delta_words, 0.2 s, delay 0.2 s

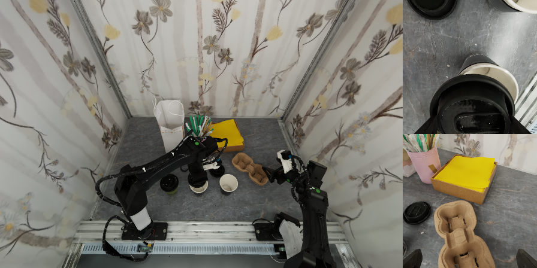R 342 693 380, -45 43 78, 87 1 49, 93. L -9 727 332, 4 100 -1, 33 -2 -94, 70. Camera 883, 1 78 63, 100 -1 0

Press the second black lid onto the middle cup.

R right 0 tipaway 0 open 1 L right 4 up 5 near 11 tipaway 1 ccw 1 tipright 2 close 3
